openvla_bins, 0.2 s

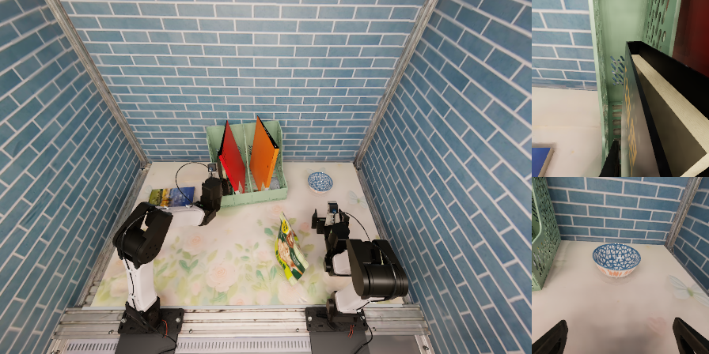R 251 142 918, 8 -61 79, 99 -1 -11, 91. L -209 1 985, -8 -57 82, 100 -8 4, 9. Camera 899, 2 -64 -77

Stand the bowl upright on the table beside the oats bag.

128 128 128 128 128 128 255 129 136 119 128 128 128 24
